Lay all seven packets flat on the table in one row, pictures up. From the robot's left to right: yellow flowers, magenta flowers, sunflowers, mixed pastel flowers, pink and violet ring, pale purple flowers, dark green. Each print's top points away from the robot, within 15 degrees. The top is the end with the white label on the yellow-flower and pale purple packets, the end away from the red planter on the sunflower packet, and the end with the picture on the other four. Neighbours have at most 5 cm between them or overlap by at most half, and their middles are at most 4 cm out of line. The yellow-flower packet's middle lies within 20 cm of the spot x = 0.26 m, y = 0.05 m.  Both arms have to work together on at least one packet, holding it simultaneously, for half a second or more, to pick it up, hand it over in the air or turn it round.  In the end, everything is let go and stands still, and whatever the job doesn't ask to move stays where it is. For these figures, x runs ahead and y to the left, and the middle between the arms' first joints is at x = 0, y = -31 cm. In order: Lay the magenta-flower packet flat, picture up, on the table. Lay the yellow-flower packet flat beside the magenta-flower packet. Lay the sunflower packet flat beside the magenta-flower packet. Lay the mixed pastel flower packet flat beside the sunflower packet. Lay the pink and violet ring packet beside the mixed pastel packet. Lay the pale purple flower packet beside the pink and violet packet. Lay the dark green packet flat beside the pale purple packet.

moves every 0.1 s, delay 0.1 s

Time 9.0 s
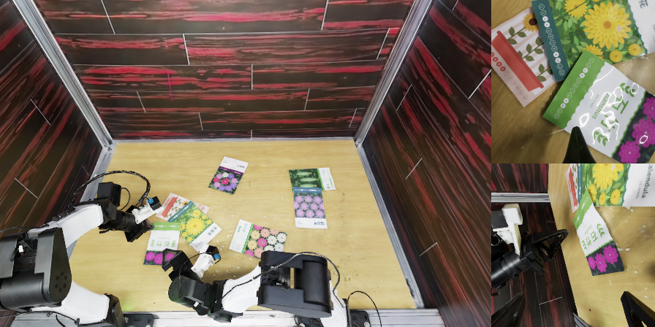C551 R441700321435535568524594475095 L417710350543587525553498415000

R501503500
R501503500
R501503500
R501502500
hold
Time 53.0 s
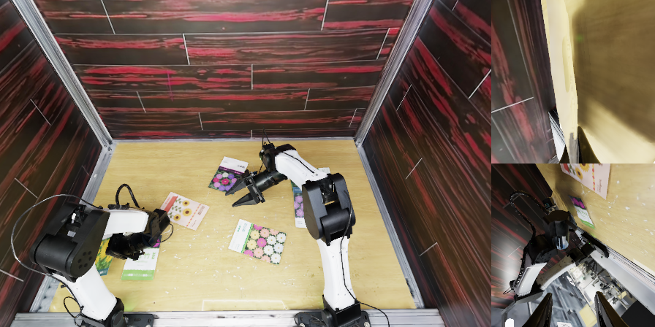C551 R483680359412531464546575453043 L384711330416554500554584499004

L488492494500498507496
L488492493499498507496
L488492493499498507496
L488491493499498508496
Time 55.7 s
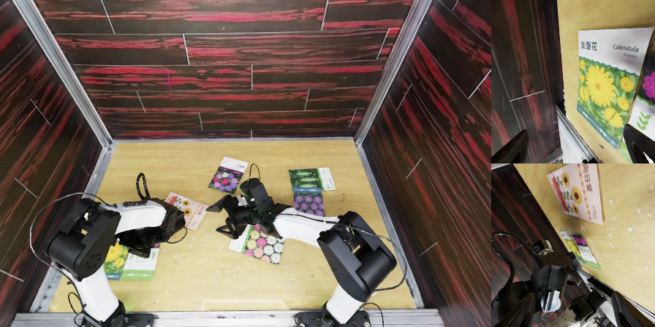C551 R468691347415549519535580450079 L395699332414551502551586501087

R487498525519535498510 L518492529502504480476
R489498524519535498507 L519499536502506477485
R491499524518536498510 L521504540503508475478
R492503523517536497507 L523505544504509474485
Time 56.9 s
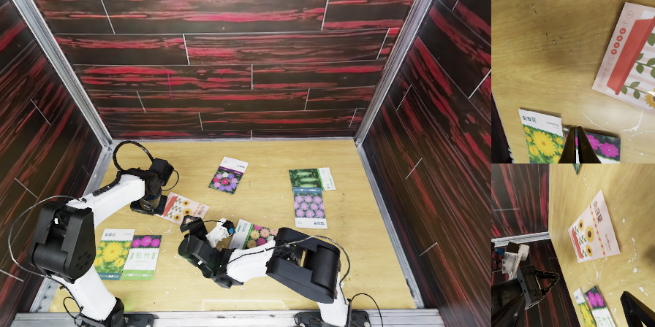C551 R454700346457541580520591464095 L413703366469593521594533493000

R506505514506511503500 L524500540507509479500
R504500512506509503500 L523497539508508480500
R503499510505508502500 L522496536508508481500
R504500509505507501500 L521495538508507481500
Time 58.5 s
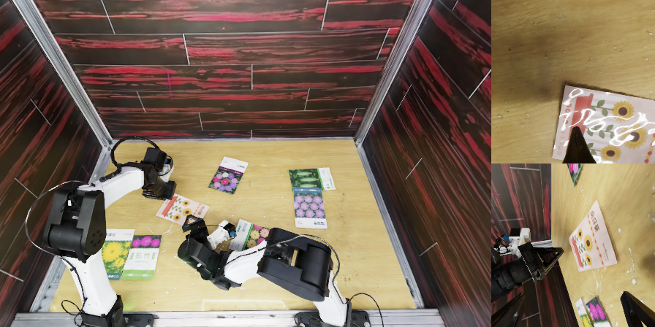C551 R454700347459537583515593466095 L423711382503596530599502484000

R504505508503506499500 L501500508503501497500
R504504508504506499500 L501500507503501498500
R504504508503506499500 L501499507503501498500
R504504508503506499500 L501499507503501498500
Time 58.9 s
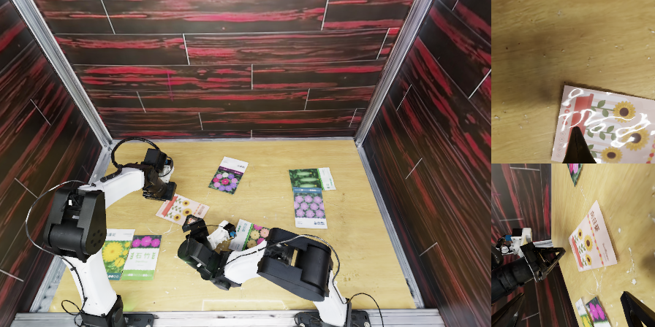C551 R454700347459537583515593466095 L423711383503595530599502484000

R504504508504506499500 L501500507502501498500
R504505508504506499500 L501500507502501498500
R504504508503506499500 L501500507502501498500
R504504508503506499500 L501499507503501498500
R504504508504506499500 L501498507503501498500
R504504508503506499500 L501498506503501498500
R504504508503506499500 L500499505502501498500
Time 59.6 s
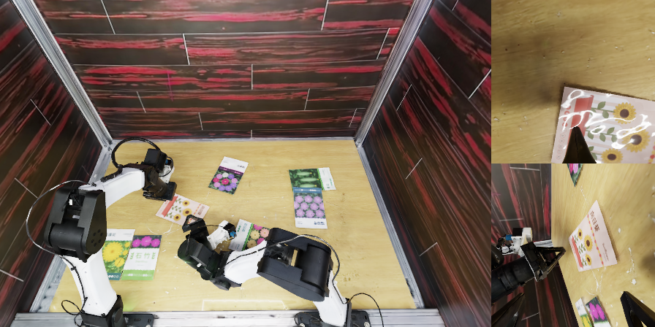C551 R454701347459537583515593466095 L423711383503595530599502484000

R504504508503506499500 L500498505502501498500
R504504508504506499500 L500499505502500498500
R504504508504506499500 L501499505
R504503507503505500500 L501499505
R503500507503505500500 L501499505
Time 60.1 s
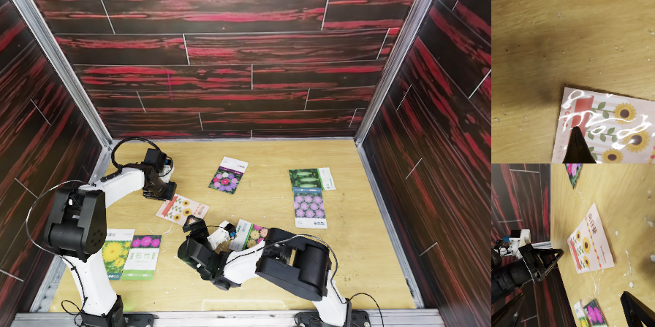C551 R455702348460538584516593466095 L423711383504595530599502484000

R502500506503505501500 L501499505502500498500
R502499506503505501500 L501499505
R502500506503504501500 L500499504
R502500506503504501500 L500499503
R502500506503504501500
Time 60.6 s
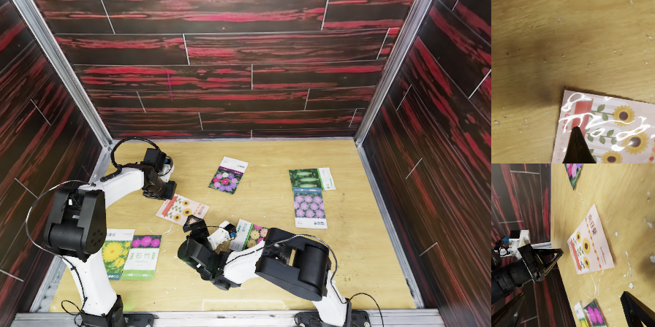C551 R455702348461537584516593466095 L423711384505595532599500484000

R502500506503504500500
R502501506503504500500
R502501506503504500500
R502501506503504500500
R502505508503504500500 L499509501
R501510511503504500500 L498518501
R501514511502503500500 L498525500
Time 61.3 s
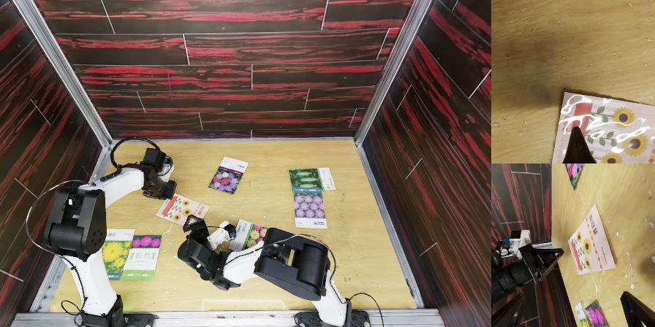C551 R455703348461537585515593467095 L423712385505594533599500484000

R501513510502503500500 L498527498
R500511510503502501500 L499523497
R500511510503502501500 L499519497
R500512511502502501500 L499518494
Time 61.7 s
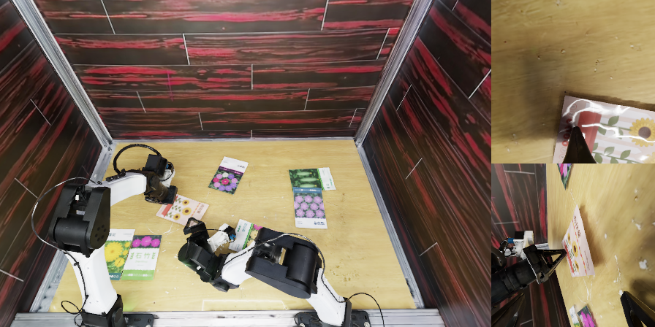C551 R454708349461537585515593467095 L423718384505594532599500484000

R500513511502502500500 L499520492
R499507512502502501500 L499520492
R499506512 L499520492
R498505519 L499520492497501501500
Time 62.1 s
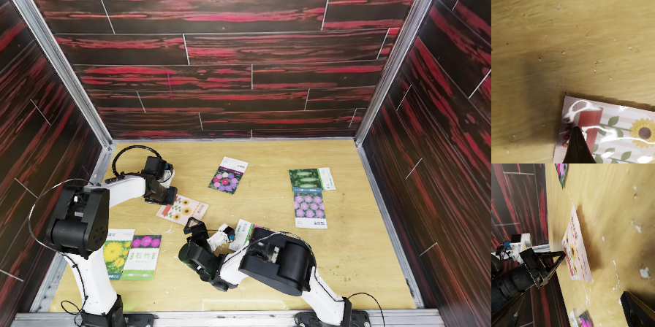C551 R453710351462535586513594468095 L423718384506593535599500484000

R494504526 L499519493496501501500
R491503532 L499519493496501501500
R490503533500500497500 L499518493496501501500
R489503532500499496500 L499518493496501501500
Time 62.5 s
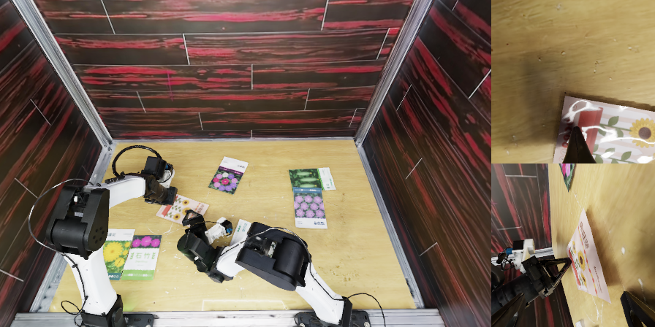C551 R451709358463533587511594468095 L423718384506593535599500484000

R489504531500498496500 L499517493496501501500
R493501522500499496500 L500514494495501501500
R497496512 L500509494495501501500
R498495505501499499460 L500509494494500501500
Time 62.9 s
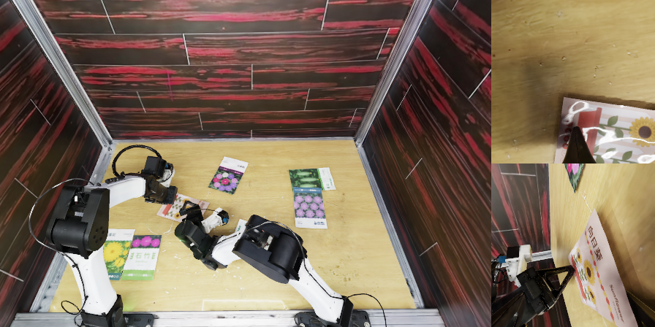C551 R448709366464536586514593467095 L423718386506593537599500484000

R499495504501499500460 L500508493494500501500
R498493505501499501460 L500498493494500501500
R498493505502499501460 L500488493494501501500
R498492504502500501460 L500474492495501501500
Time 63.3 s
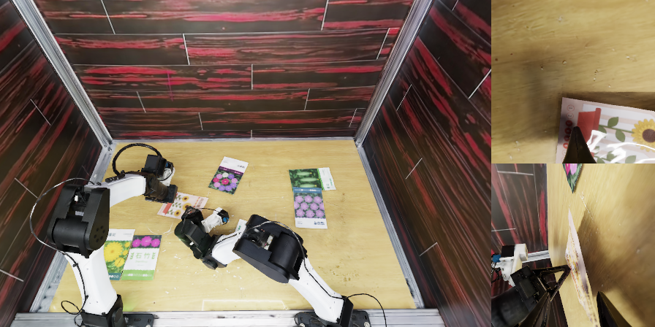C551 R448710366463537585515593466028 L423717386506594535599500484000

R498492505502500501473 L500461494496501501500
R498492505502500501490 L502451490501502503514
R500494505 L504445484505504506510
R501497504 L505442479508506509506
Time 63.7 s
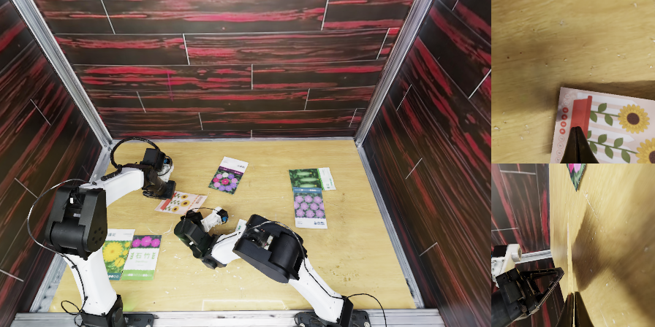C551 R448709366463536586514593467003 L423710385505594533599500484007

R501497503 L504457483506505508500
R501497503 L503464480505506509509
R501497503 L500467477504505511510
R501497504 L501459474506506513506
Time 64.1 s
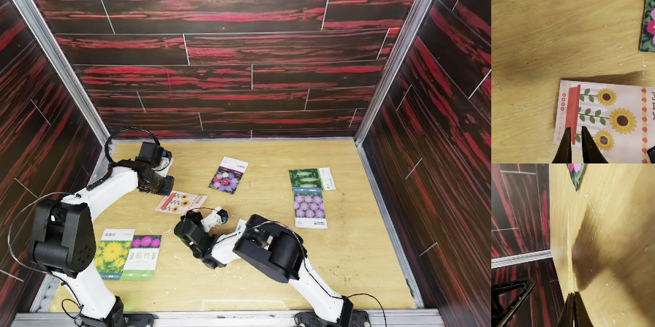C551 R448709366463536586514593467003 L424696381501592540597509478018

R501497503 L502463480506505510500
R501482503 L501454478508506511510
R501467503 L500448474509507514510
R504458501498494501499 L502444472509507515505
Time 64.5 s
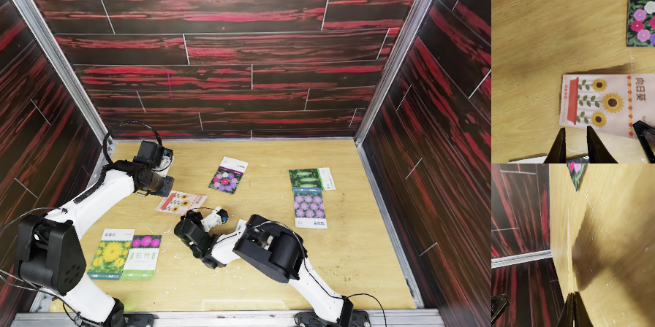C551 R448708366463537586516593467003 L427684376496588547594519473027

R506452501496489503499 L503442473510507514500
R510460499494483505499 L498454481509504512500
R514478495491478504499 L495464486507503510500
R513495491489475502499 L502475484507505509506
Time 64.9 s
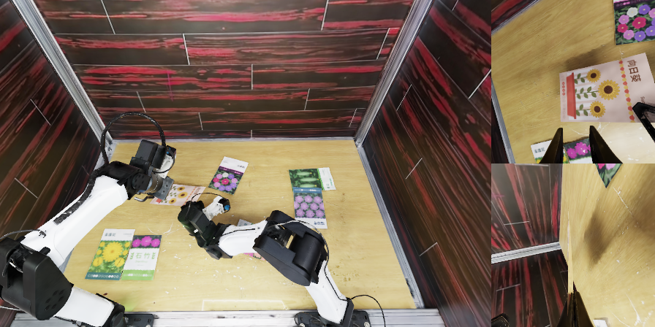C551 R451693367451537579513593464003 L429671369491583554589531468027

R510500487488472502499 L511480480509508509506
R507498485489472504499 L521482472512512509511
R506494484490472505499 L523487467513514510508
R502493485493477505499 L516488477512510508505
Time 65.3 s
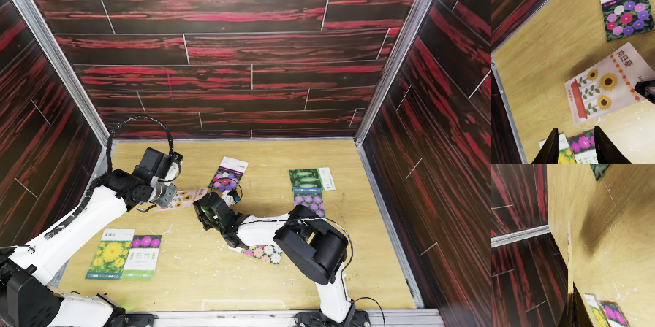C551 R455694366435545561520588456003 L436669361492579560581540458040

R503493485493477505499 L514487478514510507509
R505494484492476505499 L515488476516511506509
R504494485494480505499 L511489480514509505505
R508491487494480505499 L513488477516510504510
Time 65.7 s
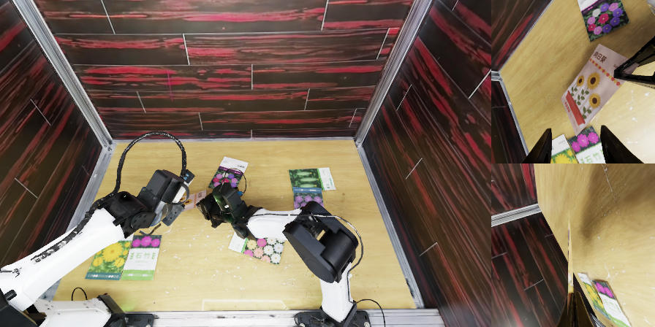C551 R458694364423547543525584452003 L442670351497573568571549450049

R508490485493477506499 L513488476518511504509
R506490486495481505499 L509491480514508504505
R507487487495479506499 L509490478516510503510
R506483486494477507499 L508491477518510502510
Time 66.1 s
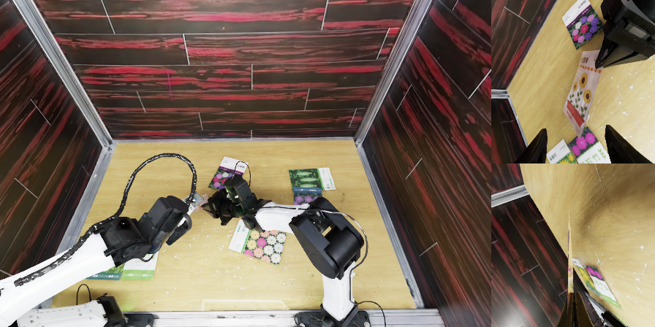C551 R461696362416548527530581449003 L446670344503565576563558448063

R503481489496481507499 L505494479515508501505
R504482490496481507499 L504492480515508500510
R505487489495481506499 L503490484515506499510
R505488489495481506499 L504495480515507499505
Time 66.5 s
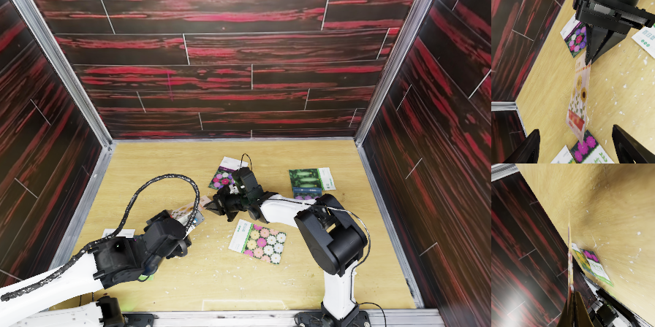C551 R463691360411544509534579450003 L449672335512557582553565447077

R504493492496486505499 L502493487512504499500
R504498491496487503499 L499492492511502498500
R504501491495488503499 L498493493510502497500
R503499494496489503499 L499495491509503497500
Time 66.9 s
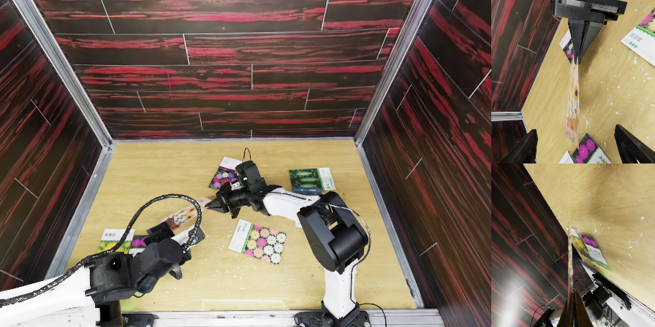C551 R464689358409541497537578451003 L450673330518550585549570448077

R504499496497490503499 L499494492508503497500
R504499496497491503499 L499493493508502497500
R503499496497491503499 L499494493508502497500
R504499496497492503499 L499495493507502497500
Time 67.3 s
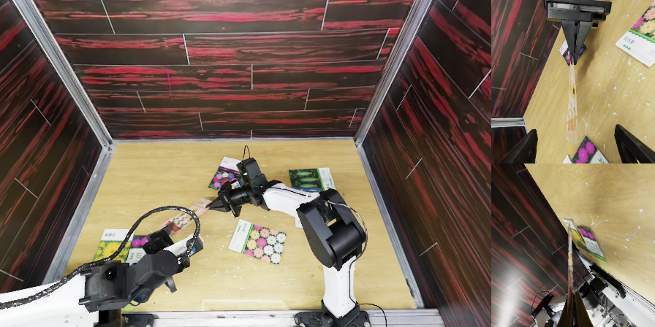C551 R465688357409540489540578451003 L451674327523546586546572449077

R503499497497492503499 L499495494507501498500
R503499497498494502499 L498494497506500497500
R501499498498496502499 L498493499505499497500
R501500498499497502499 L497492501504498497500
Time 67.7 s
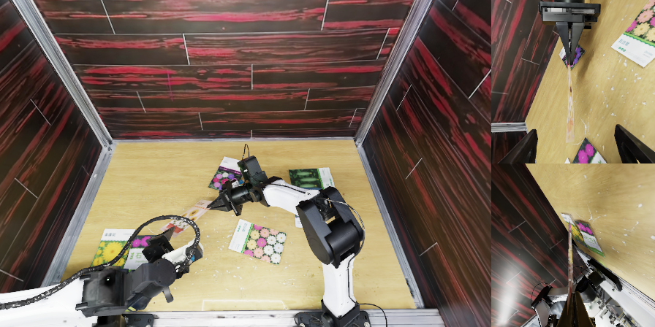C551 R466688357409539485541577451003 L451675325526544586545574449077

R501499499499497502499 L498492501504498497500
R500499500499498502499 L498493500503498497500
R500499500499498502499 L498493500503498497500
R500499501500498502499 L498493500503499498500
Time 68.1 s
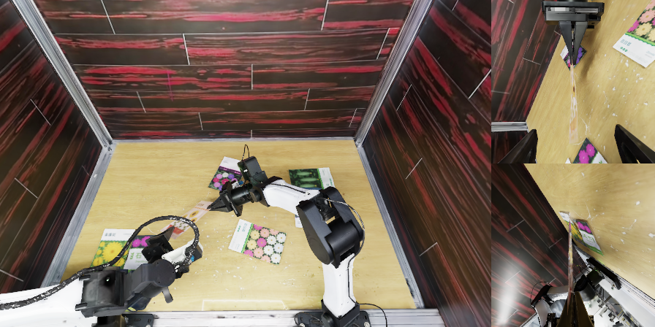C551 R466688356409539484542577451003 L451674325526543587545574450077

R500499501500498502499 L498493501503498497500
R500499501500498502499 L498494501503498497500
R500499501499498502499 L498494500503499497500
R500499501499498502499 L498494500503499497500
L498494500503499498500
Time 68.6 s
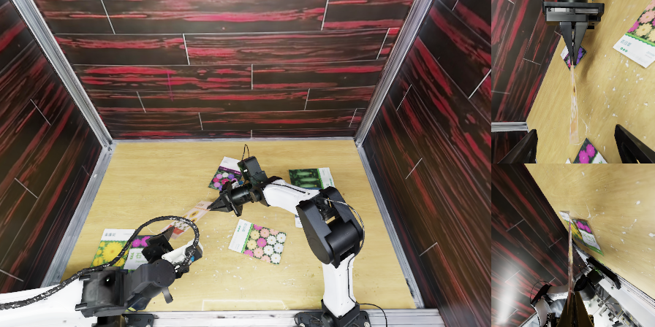C551 R466688356409539483542577452003 L451674325526543587545574450077

L498494500503498498500
L498494500503498498500
R502499501499496502499 L499496496504501497500
R503498500498494501499 L500498492506503496500
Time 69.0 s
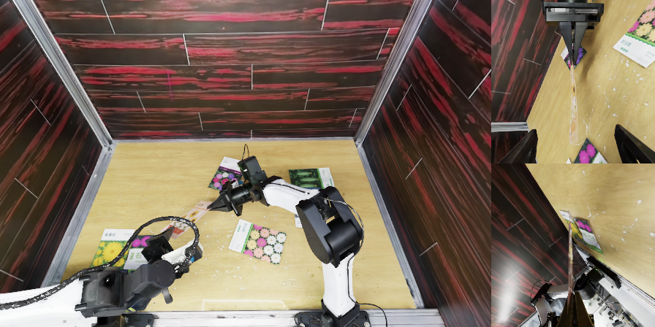C551 R466688356409538482542577452003 L451674325526542587545574451077

R506497497497490501499 L502500489507504497500
R508497493495488502499 L502499490508504496500
R509499490493488502499 L502496493508502496500
R510501488492489502499 L500495496507501495500
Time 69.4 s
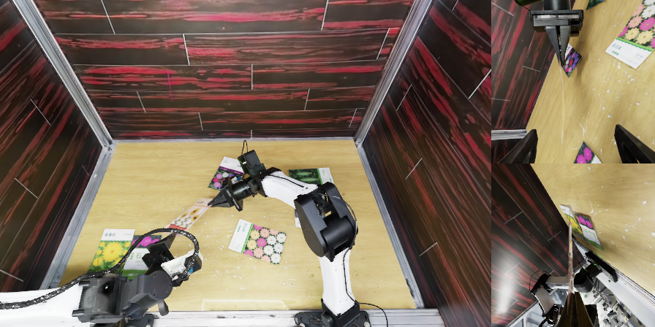C551 R467686358410536474544577455003 L452677321532539586541577450077

R508501487493491502499 L499493498506500496500
R506500488494493503499 L498491500504499496500
R504499489495495502499 L499491502504498496500
R503499492496497502499 L499493503503498496500
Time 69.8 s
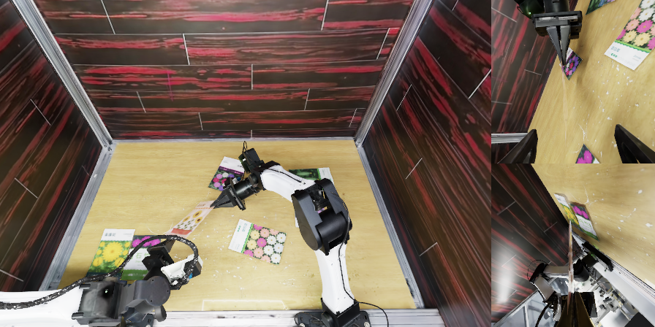C551 R469687356412533466546576454003 L452676321534536587542577452077

R502499495497498501499 L499494504503498496500
R501499497 L499496504502498497500
R501500498 L501498510502498497500
R501500498 L504500515502499497500
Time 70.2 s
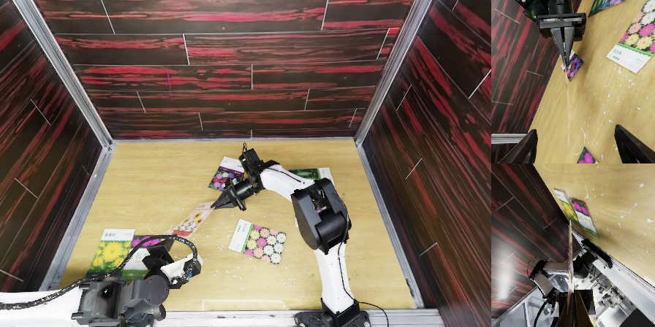C551 R469686355412533465546576455003 L453676322534534588543577453077

R501501497 L506502517502500497500
R501500498 L509500515501502497500
R501500498 L511497512502503496500
R501500498 L511495510502503495500
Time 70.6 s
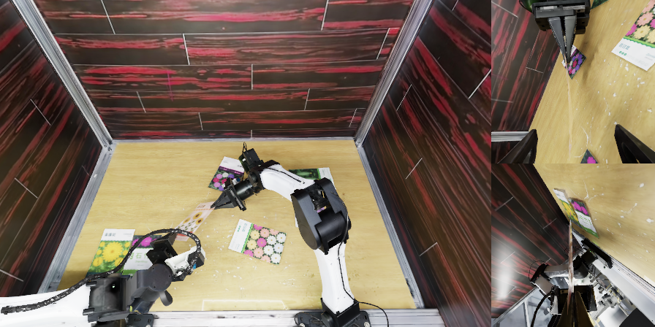C551 R469686355412533465546576455003 L453679327531535588542578454077

R501500498 L509495508502502495500
R501500498 L507494505502502495500
L506494505502501495500
L505496506502501496500
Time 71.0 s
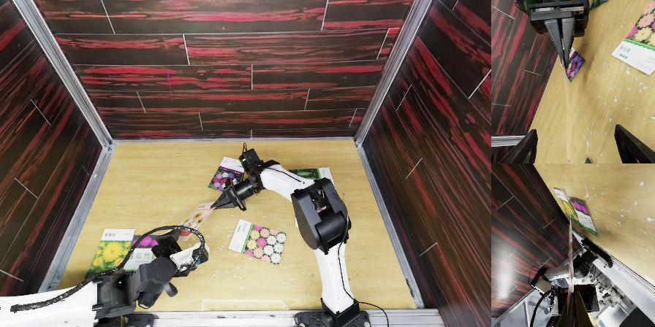C551 R469686355412532464546576455003 L455680329532536587541578453077

L504496508502500495500
L503496505502500496500
L503494502502501496460
L502493500502501496460
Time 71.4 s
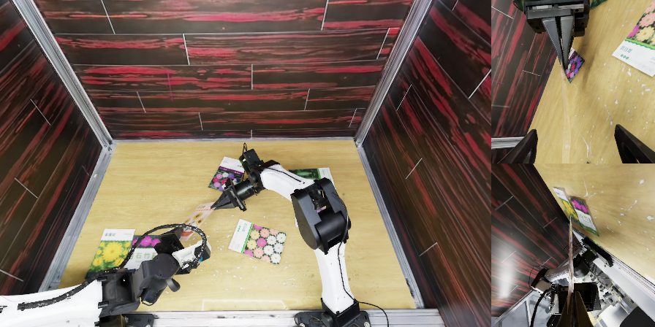C551 R469686355412532464546576454003 L456681331532536588541578453067

L501493500502500496460
L500494501502500496462
L500494501502500496471
L502497499501501497494
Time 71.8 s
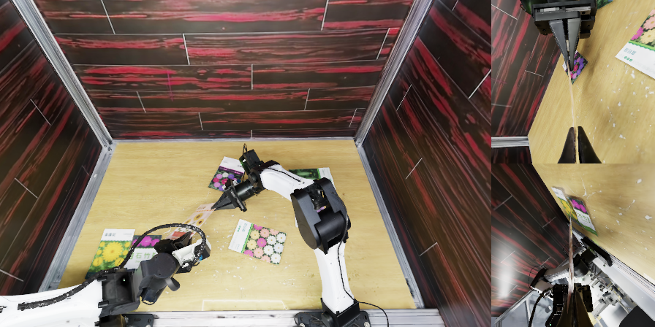C551 R469687354412532463547575454003 L456680332532534589544578455004

L502498498
L502498498
L502498498
L502498498
L502498498
L502498498
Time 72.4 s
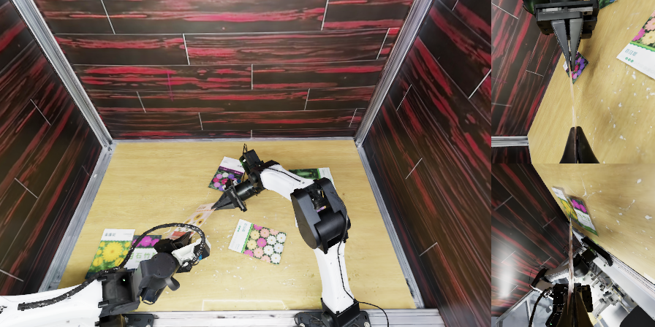C551 R469687354412532464546575454003 L456680332532534589544578455003

L501498498
L501498498
L501498499
L502498499
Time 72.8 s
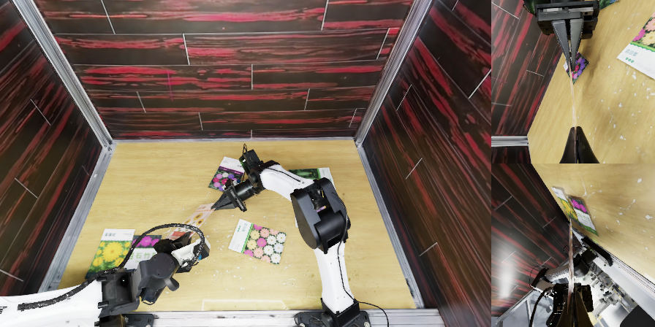C551 R469687354412531463546575453003 L456680332532533589544578455004

L502498499
L502498499
L502498499
L502498499
L502498499
L502498499
R500499500500500500540 L502498499
R500499500500500500540 L502498499
R500500500501500500527
L498499501
L497499501
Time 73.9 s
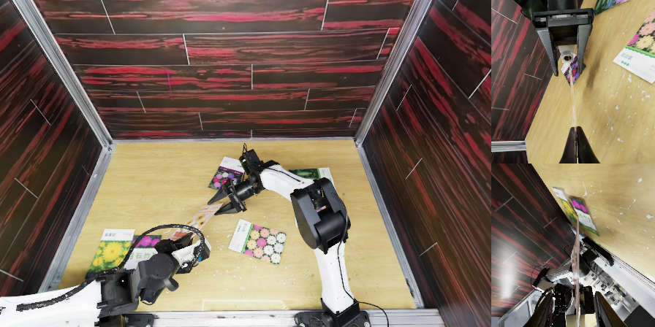C551 R469686355412531464546575453043 L457680331535534587543577453004

L497499501
L497499501
L497500502
R514495504 L496500502
R527490509 L496500502
R530489511 L496500502
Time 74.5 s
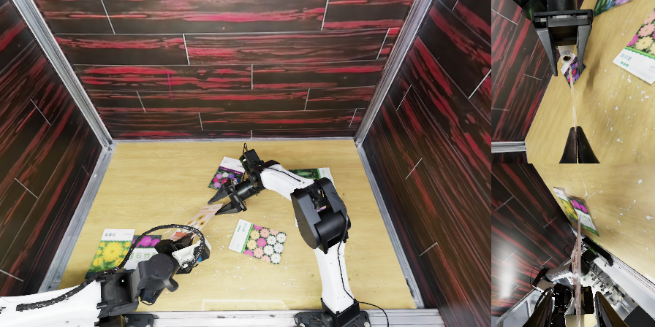C551 R470686355412532464546576454043 L457680331535533587543577453004

R535490512 L496500502
R536495506496498499500 L496500502
R535498504495497499500 L497500502
R524502498494497499500 L494506498500495505497
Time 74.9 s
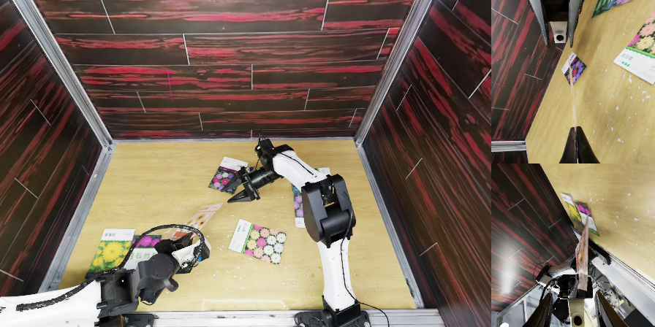C551 R482679363411533468545579457043 L457679331535533588544577454003

R513505493493497499500 L492512494499493509497
R504507491494497499500 L489520489499489516497
R499508493495498499500 L484523488499485520497
R498508495495498499500 L481517489500482520497
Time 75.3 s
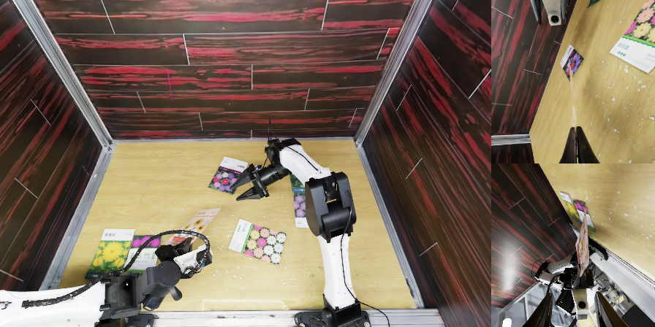C551 R487678363412532466545578456043 L456685327526538589536582455004

R498508496495499499500 L479511490502481520497
R498508496495499499500 L476507490503481519497
R497508497496499499500 L475503490503482518497
R497508497495499499500 L473506490503482519497
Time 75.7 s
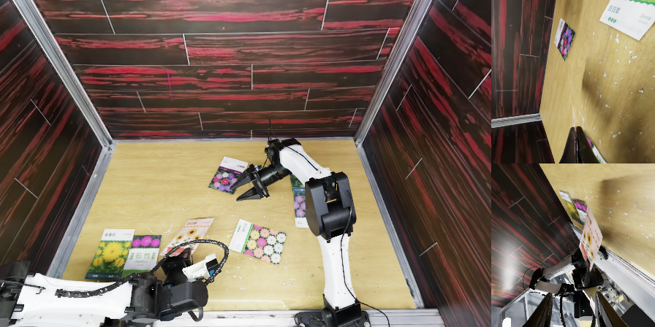C551 R487678363412532466545578456043 L454691323505542591524588458004

R498508497495499499500 L472509489504483520497
R498508497496499499500 L473515489504484520497
R498508497496499499500 L473518490504485519497
R497508497495499499500 L478517494504489513497
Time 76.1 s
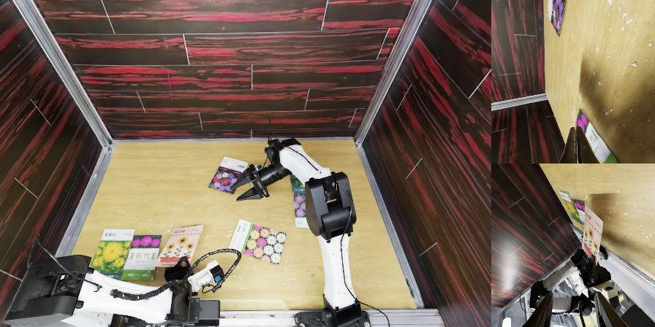C551 R487678363412532466545578456043 L450698320486541590514591461004

R497508497495499499500 L483517496503492508497
R498508497495499499500 L489514498502495505497
R498508497495499499500 L491513499501497505497
R497508497495499499500 L493509499500498504497
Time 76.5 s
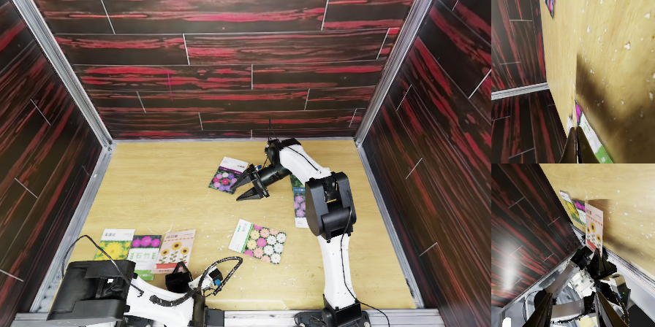C551 R487678363412532466545578456043 L446705319477537590512593465004

R497508497496499499500 L493506499500499504497
R498508497495499499500 L492502499500499506540
R497508497495499499500 L492502499500499506540
R498508497496499499500 L491501499500499506540
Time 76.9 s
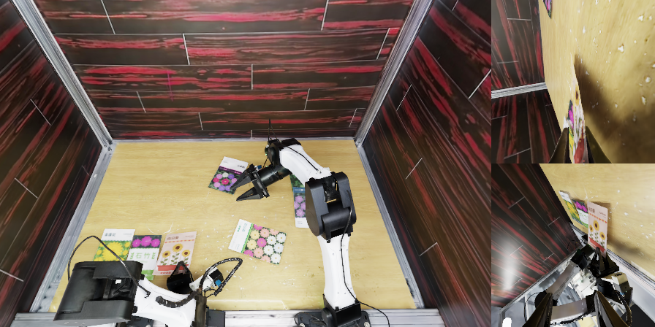C551 R487678363412532466545578456043 L447706319477537590514593465042

R498508497496499499500 L491500499500499507540
R497508497495499499500 L491499499500499507540
R497508497495499499500 L491499499500499508526
R498508497496499499500 L491498499500500508510
